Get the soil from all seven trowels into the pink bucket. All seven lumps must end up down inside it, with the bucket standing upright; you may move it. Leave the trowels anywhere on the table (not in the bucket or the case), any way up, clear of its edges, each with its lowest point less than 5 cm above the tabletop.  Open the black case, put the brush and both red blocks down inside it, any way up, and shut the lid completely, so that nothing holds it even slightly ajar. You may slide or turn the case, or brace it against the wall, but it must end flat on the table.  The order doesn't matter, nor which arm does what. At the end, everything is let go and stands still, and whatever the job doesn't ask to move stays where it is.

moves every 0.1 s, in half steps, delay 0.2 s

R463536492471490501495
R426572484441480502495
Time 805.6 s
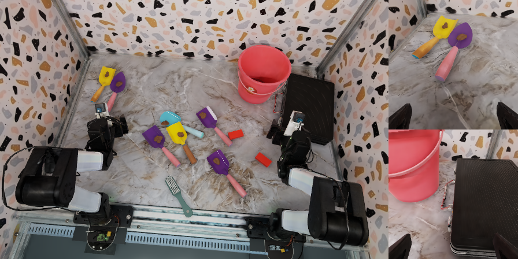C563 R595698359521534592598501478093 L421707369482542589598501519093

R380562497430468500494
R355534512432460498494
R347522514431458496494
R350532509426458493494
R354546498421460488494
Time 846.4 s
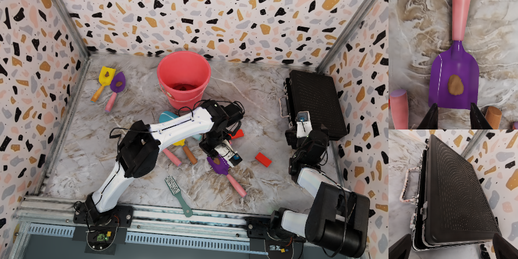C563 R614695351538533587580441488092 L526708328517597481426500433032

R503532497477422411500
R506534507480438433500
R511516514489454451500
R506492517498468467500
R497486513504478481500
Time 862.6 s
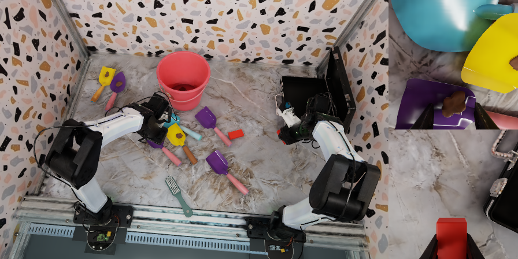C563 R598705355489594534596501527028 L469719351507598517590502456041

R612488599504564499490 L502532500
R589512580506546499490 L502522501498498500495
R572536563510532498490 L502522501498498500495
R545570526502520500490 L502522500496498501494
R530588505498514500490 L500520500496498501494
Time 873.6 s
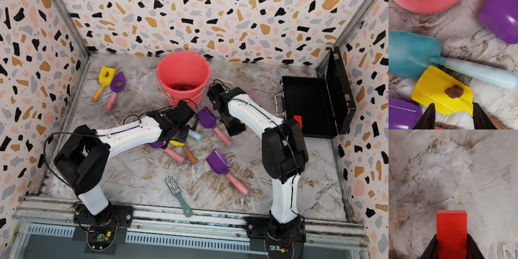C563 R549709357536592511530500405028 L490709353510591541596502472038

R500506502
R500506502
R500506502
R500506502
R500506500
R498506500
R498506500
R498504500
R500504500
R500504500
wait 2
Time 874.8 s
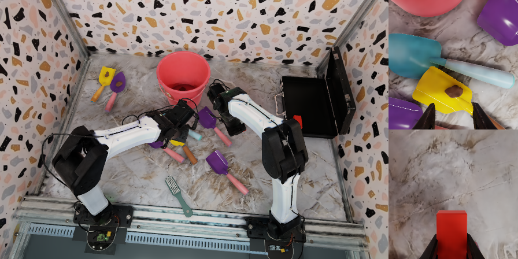C563 R549710357537592511530500405028 L490708353510590542596502472038

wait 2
R524498525497470503490 L510518514501506498500
R549494552493440506490 L519536526503510495500
R595488572492424508490 L515560521501508498500
R625480575492418508490 L505584511496506501500
R633468575496414509490 L496590501493504506500
R629460576500410510490 L496576499493504504500
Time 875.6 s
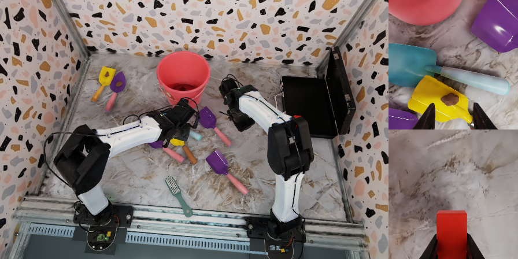C563 R563712366530595512551495414028 L492711356513589543595501470038

R621458578504406507490 L496562501495504503500
R617456585508404506490 L496558499495502503500
R615458594514404505490 L493554497495502503500
R616472592511402504490 L491548496495502503500
R617486587512410499490 L491538496495502503495
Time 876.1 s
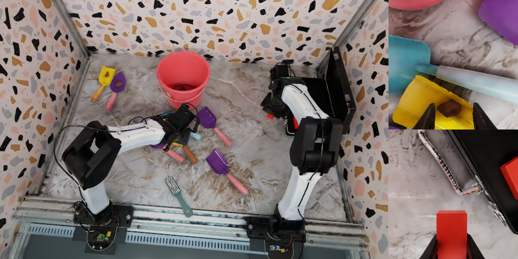C563 R593706380517596522584498445028 L492719355512590542595501469038

R617486585516420496490 L493534497495502503495
R595496580521440495490 L493532497495502503494
R578508578525456492490 L493532497495502503494
R534544547516470496490 L493530496495502503494
R504570528508478500490 L492526492495502503494
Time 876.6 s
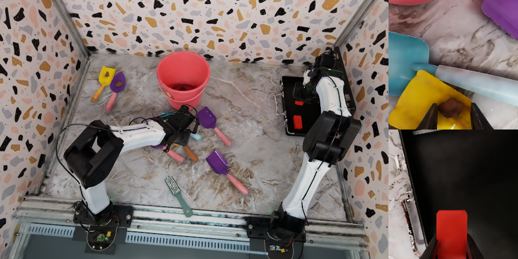C563 R621706394509594534598499478028 L492720356513590542595501469030

R490568511503486503490 L491508490493502506494
R490562502501490504490 L491490488493500506494
R494538508505494503515 L490466486491500506494
R496516511507494503515 L492442485493500504495
R497504515509496502513 L496430491495500503495
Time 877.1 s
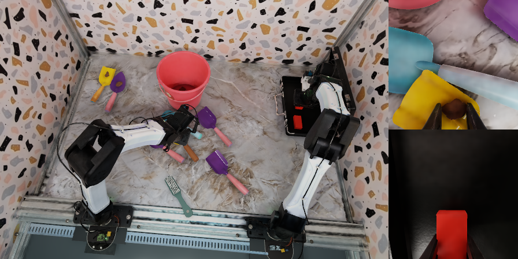C563 R622718394506594533599499485029 L491721356512590541595502469023

R497502513507496503500 L500420498500500498507
R496502511507496503500 L505424503505500495500
R496502511507496503500 L505438503505500495500
R496504509505496503500 L503450503505500497500
R497504505 L506456507507500496500
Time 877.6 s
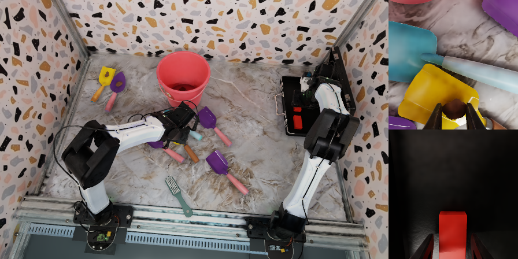C563 R622718396505594535599499487042 L490716354509592537595503468023

R498504500 L508456508507500494500
R498504499 L509454510509500494500
R498504499 L509458510509500494500
R500504498 L506468509507500494500
L503486503
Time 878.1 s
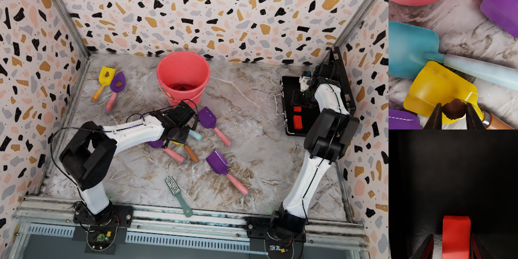C563 R621718397504593537599501488042 L491712354511592538595502468023

hold
L498506499
L498506500
L500506500
L500506500
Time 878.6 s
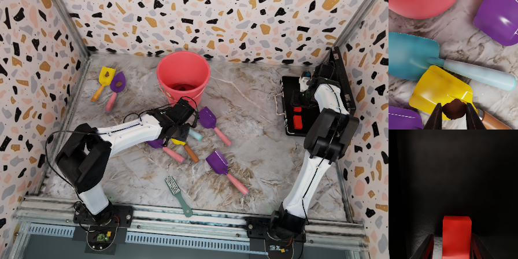C563 R621719396504593536599501488042 L491709355512591540595502468023

L498506500
L498506500
L500506500
L500504500
L500504500
L500504500
L500504500
L500504500
L500504500
L500504500
L500504500
R494472485494502501500 L490478492497506507500
R487446472486502503500 L480452484495512514500
R483410490500502500500 L482398492500518510500
R485378516517502494500 L491350504509520504500
R448400488519500493500 L497316530518522496500
R410412460517498494500 L500306545523524494500
R371432426511494495500 L502332578523522494500
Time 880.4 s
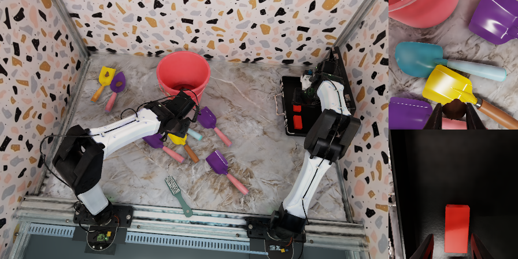C563 R620712394503594533599501488042 L491693357513590541591506460023

R360446422511492495500 L505360598524520496500
R362458420512492497500 L509416625520514499500
R368466418512494497500 L511466641515512503500
R370466418514496497505 L511516641508510506500
R370466418514496499505 L510534639503508505500
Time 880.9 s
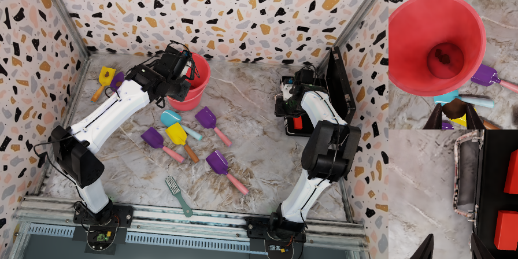C563 R591708373499595530600501497042 L493665382521578559589510456023

R370468418514494499500 L508560619497504507500
R372472417512494499500 L505578601493502506500
R373476415512494499500 L501600564485502508500
R373480413513494501500 L499614539480502509500
R372482411513494501500 L501608520481502507500
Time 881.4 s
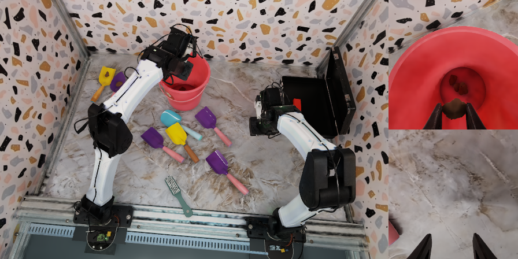C563 R563707352497595530600500509046 L494679408516580559589515456023

R373482413513494501500 L504596518488502503500
R373482413511492504505 L504586509492502500500
R376484410511492504505 L504584507493500497500
R377486408509490504500 L502588501492500500500
R377486406509488502500 L501588498488500501500
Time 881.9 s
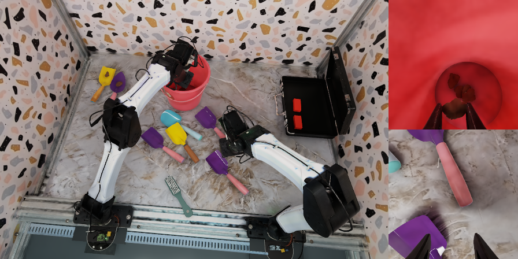C563 R534707333492595531597500525051 L493699410510586550588516455023

R377488406509486502500 L501564498492500500516
R372488411509484502500 L502536500495500497516
R369484416509482504500 L502516500497500497510
R367482416509482504500 L505504503
R385482431508484506505 L502504501
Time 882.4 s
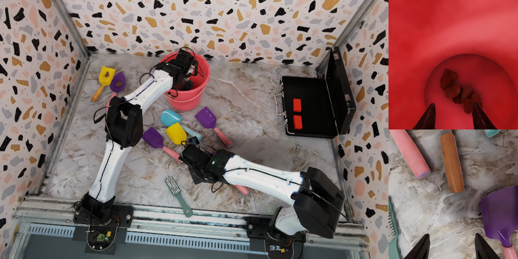C563 R507708311487594530590499544051 L493710409508588546588516455038

R404482442508486506505 L502504501
R448484473507496504500 L502504501
R476482493507502504500 L502504501
R493482504507504503500 L502504500
R496482507507504503500 L502504500
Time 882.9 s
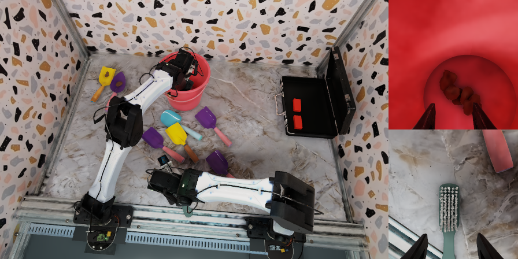C563 R490708299482594529584500554056 L493710409509588546588515454038

R495480505507504503500
R493480506507504504500
R493484506507502504500
R496488501
R496490501
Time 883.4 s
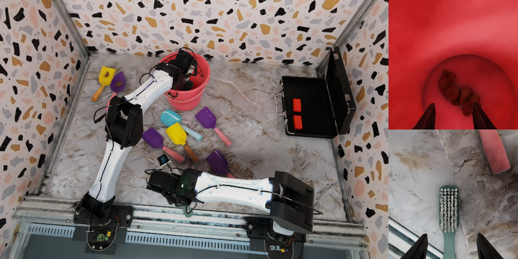C563 R490707300482593531585499553056 L493711409510589545588514454038

R496490499
R496490501
R496492501
R498492499
R496492499
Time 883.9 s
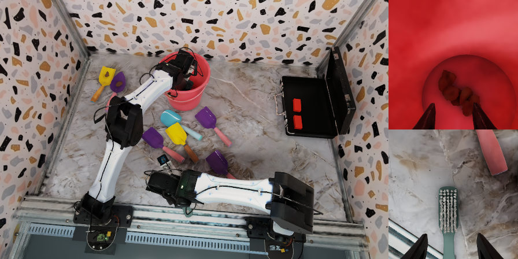C563 R490707300483593532585498553056 L493710409510588546588514454038

R498494500
hold
hold
hold
hold
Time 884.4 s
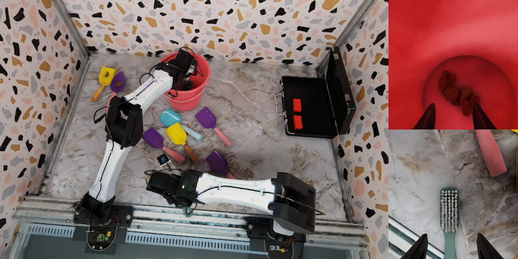C563 R489706300481593532585499553056 L493710409510588546588514454038

hold
R483528506501500504500 L493476489496502501500
R463552511502500510500 L489450480495502503500
R473580508501500506500 L503394495506502490500
R495608503499500494500 L517350512520504479500
R516608498495500487500 L512320505526504469500
R518590498495500487500 L499302488526506463500
R514560497498500492500 L459312473519508469500
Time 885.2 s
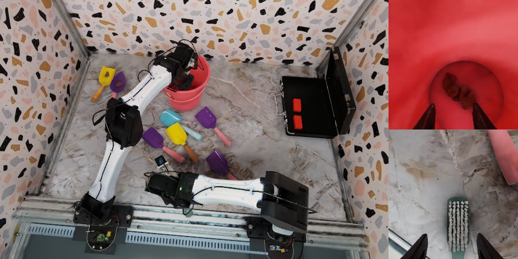C563 R486716301478592533585501553056 L495697411515585550588511454038

R510542498499500494500 L429330469515512476500
R512534497498500492492 L391380483506514490500
R514532497498500492492 L365430487496518501500
R516532496498500490460 L352476492492522508500
R516532496496500491460 L349490495492524510500
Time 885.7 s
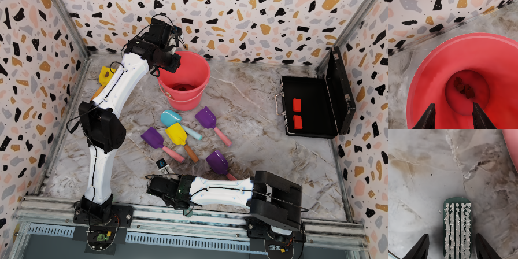C563 R485719301478592533585502553048 L479671411527578556588503453038

R516530496496500491468 L355508497494528510500
R516526496496500491477 L365522501496530509500
R516512496496500491477 L376554505496532507496
R516496496496500491477 L385586509493532506500
R516472496496500491490 L397616508489532505500
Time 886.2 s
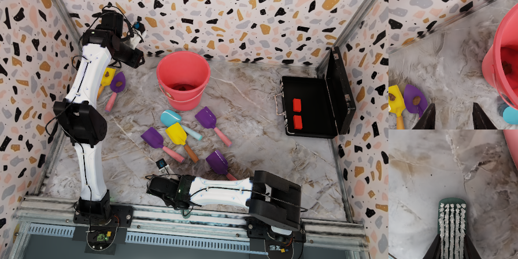C563 R485720301478592533585502553023 L445673414525582551585506448037

R516450496496500491490 L407634508489532505500
R512440497497500495490 L421638506488530503500
R504430499 L432632506490526500500
R500440500 L450604506493520497500
R498450500 L463578507497516495500
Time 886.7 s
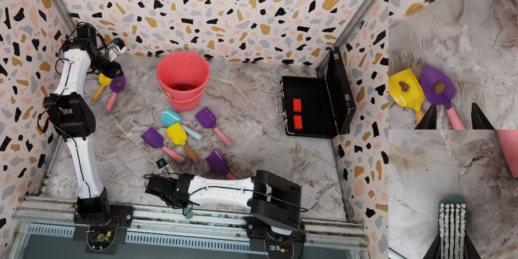C563 R488717301483593532585497553023 L422698416527588539579503439035

R498462500 L485534506501512496500
R496468501 L502500508507512496500
R494466501499500506490 L512484505507510496500
R492466502499500506490 L514480505507508494500
R490468502499500506490 L515482503507508494500
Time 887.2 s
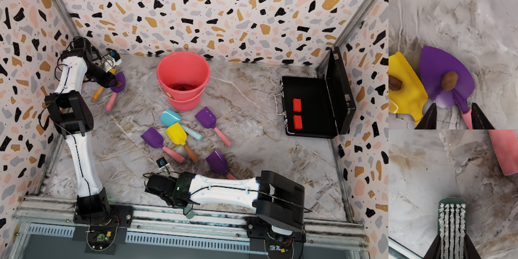C563 R488714300484593532585497553023 L415710416528590534577500436035

R492478502 L515486501505508495500
R498492500 L512490499503506495500
R501502498 L507492496
R502504500 L505492497
L503494497
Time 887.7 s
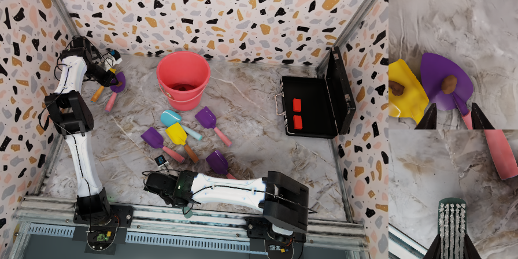C563 R487710300481593532585499553023 L416709417531588535575500434035

L501494496
L499494496
L500494498
L500490500
L498490500
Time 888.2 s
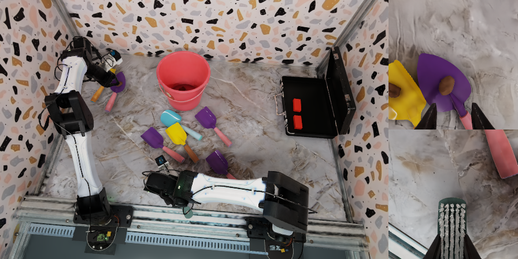C563 R487710300481593531585499553023 L417710416532588535575499434035

L498490500
L498490500
L500492500
L498494500
hold
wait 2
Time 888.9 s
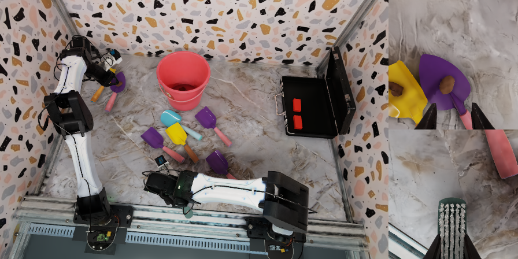C563 R487710300481593531585499553023 L417708416532588536575500434035

R534498523503504497490 L503514530515500492500
R568494546504508493490 L504526561531500484500
R613488576506516490490 L506552550525500484500
R639478593507520488490 L503568530516500488500
R651474598507522488490 L496558519508498492500
R652478596507520486490 L497552513505498495500
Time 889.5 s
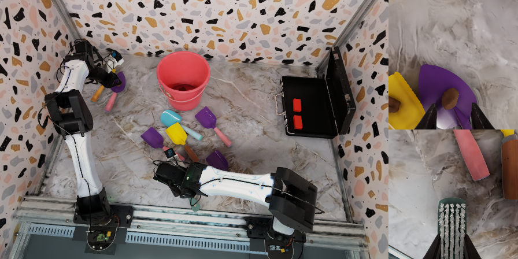C563 R500709311486593534589497545023 L418714420536583542574501433035

R653484591507516484490 L496548511
R653488589506514482490 L499556502499498496500
R651488590504514483490 L498550499495498495500
R649488590504514483490 L498540500495498495500
R648490588502512483490 L496536501495498495495
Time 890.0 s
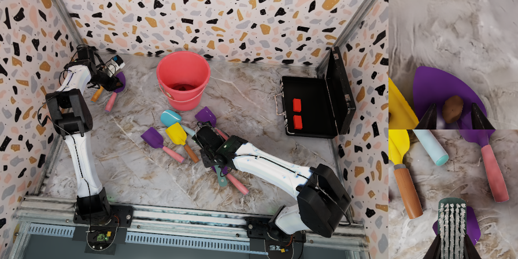C563 R529704333498592539596491527023 L419719421537582544574503433035

R644490589502510483490 L496538501495498495495
R639486593503510485490 L496536501495498497494
R633486600503510485490 L496536501495498497494
R631490603503508485490 L496534501495498497494
R631494603501508485490 L498528500497498497494
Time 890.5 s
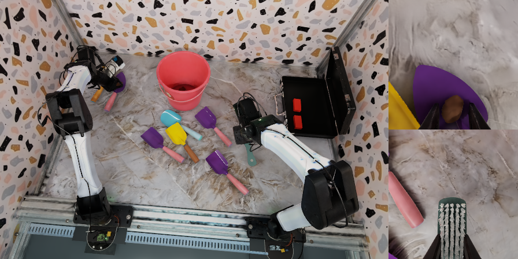C563 R561702352513592538598482510023 L418720421537582544574502433026

R633496602501508485490 L498518499498498499494
R633496602499508486490 L499516496496498501494
R634498598497508486490 L501500494496500501494
R635502593495508487490 L500484492494500501495
R635508585490506486490 L500460492494500501495
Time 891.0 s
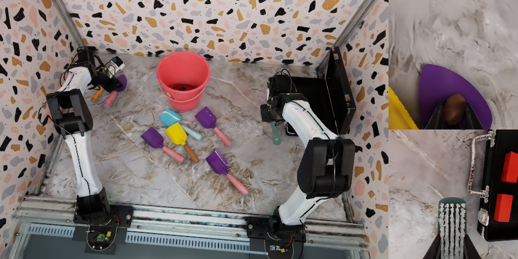C563 R590701374523590537597475499023 L418721422538581545575501434019

R634512579487506487490 L500438492496500501507
R630514582487506487490 L500432492
R629514585489506488490 L501432494
R616526583499504488490 L501444494
R603540580509502488490 L501456496
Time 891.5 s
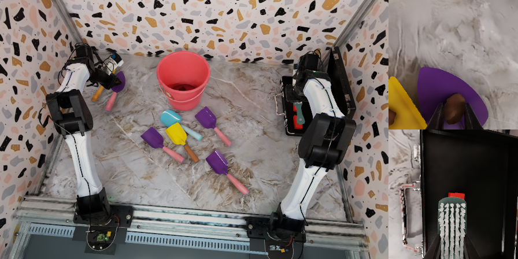C563 R620700396533588534594468491023 L418716422539581543575499434019

R570572535501500494490 L503472493
R549594509495500497490 L503474493
R525586494492498500490 L501472498
R514578490492498502490 L502472500
R505558497494498501515 L500472502
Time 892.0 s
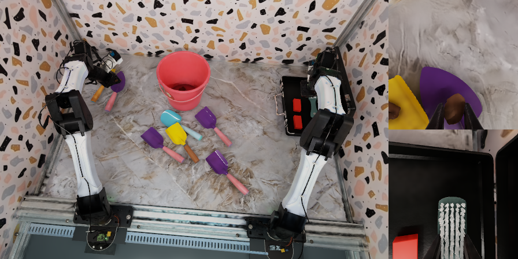C563 R637710403538586534593465488023 L418714421539582542575498434019

R500540500496498501515 L499472504
R497530503499498502514 L499470504507500503500
R494528501 L499470504507500503500
R494528501 L499474504
R494530499 L499484504
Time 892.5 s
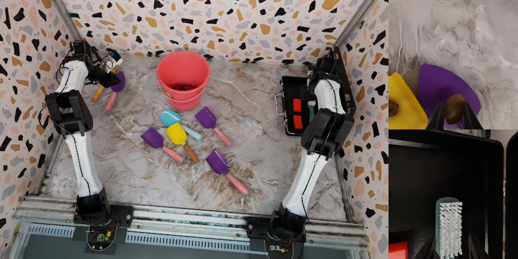C563 R638713402538586533593464488037 L418712421538582542575499434019

R493528497
R493524497 L500510500
R496514499 L500512500
R498504500 L500510500
R498498500 L500510500
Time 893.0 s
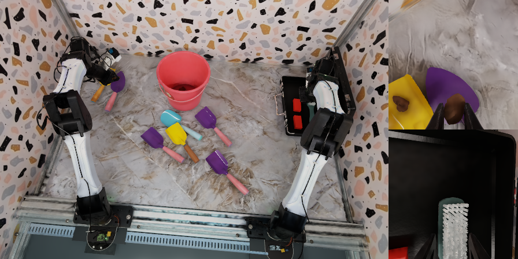C563 R638717402536587532593465489037 L418709421538582544575501434019

L500510500
R498496500 L500510500
R498494500 L500510500
R498494500 L500510500
R500494500 L500510500
R500494500 L500510500
R500494500 L500510500
R498494500 L502510500
R500496500 L502510500
R500496500 L500510498
R500496500 L500510498
R500494500 L500510498
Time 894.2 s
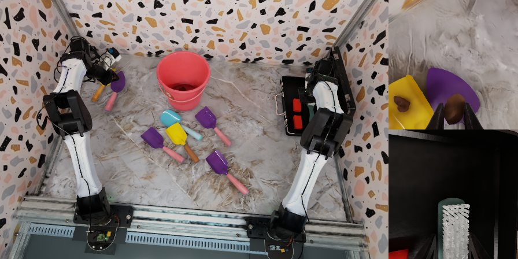C563 R638718402536588532593465489037 L418709422538581544575501434019

R500496500 L501510498
R500496500 L501508498
R500496500 L501508498
R500496500 L500506498
R500496500 L500504498
R500496500
R500496500
R500496500
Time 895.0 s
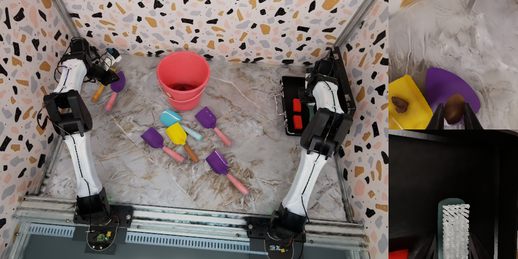C563 R638718402536588532593465489037 L418710422538582544575501434019

R500496500
R483472488494502501500 L516478490493492497500
R465450473488504503500 L531454482488484495500
R455392492506502499500 L558412474488478495500
R451336520531498493500 L583366470492478494500
R453322482539498493495 L602324472501478496500
R455338431536498496495 L609298474509476496500
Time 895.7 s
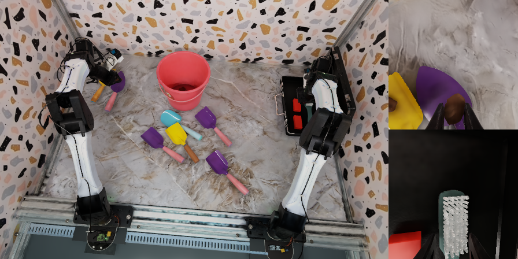C563 R632710400535589531594466492037 L424709419536585539580493440019

R457370387529500499493 L612302478511474495500
R460386382529498501500 L612318478513472493500
R459394386531496503494 L622342477512472491500
R459394388531496503500 L630362475512472489500
R477384401538496503491 L642380477516474488500
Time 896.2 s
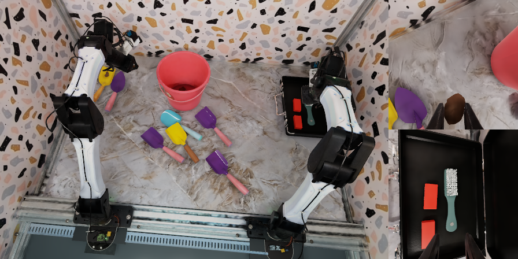C563 R621683377535582545594467489028 L449682416534582545585494448019

R494380413540496505493 L649390479519476485500
R541396449539502509488 L650418475517482486500
R577416480535506510491 L648438475517484486500
R614456520524510513491 L622482475508490492500
R633470549519512512500 L597524477500492498500
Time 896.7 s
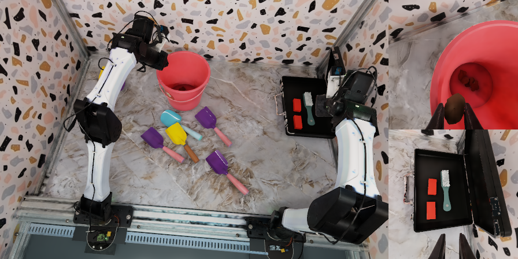C563 R623661358534570562594473479011 L483675411535580549588491453019

R617480561514510509493 L561560490492494502500
R591488555512506505500 L534592506487494507500
R550488536511502502500 L515610519487494507500
R521484526510498500500 L511610522489496507500
R510486518508498498500 L508586517497498505500
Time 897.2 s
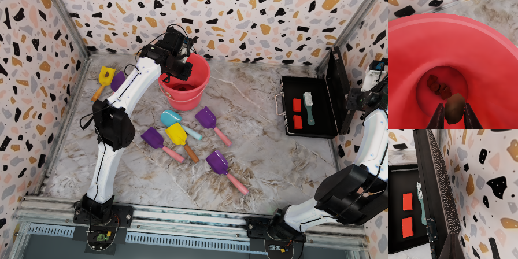C563 R644659364536569563593480469000 L498689406533585541588488453019

R512486516508498498500 L508566515500498502500
R514486515508500498500 L502560508500498502500
R514486515507500496500 L499560506499498502500
R512488516505500497500 L501540506500498502516
R509496512 L504518507502500501516
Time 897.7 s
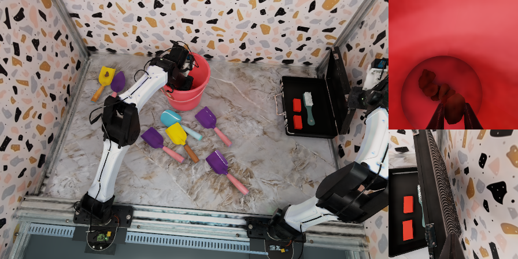C563 R644658365535568565593481470000 L498708406530589535588488454019

R506500507 L504496509506500499510
L502488510506498499500
L502490508
L501490506
L501490504
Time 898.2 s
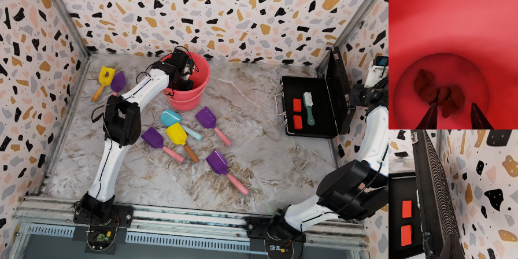C563 R645657366536567566593480469000 L498711406529589534588488454034

L501492504
L501492504
L500492502
L500492502
L500492502
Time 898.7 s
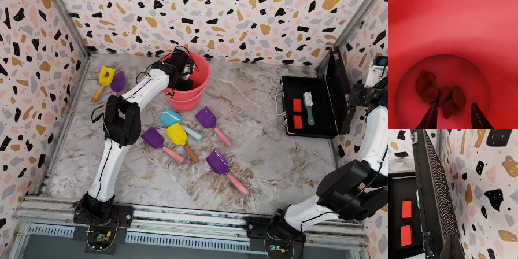C563 R645657366536567566593480469000 L498711406529589535589489455034

L500492502
L500492502
L502492501
L502492501
L500492502
L500492502
L500492502
L502492501
L502494501
L500496500
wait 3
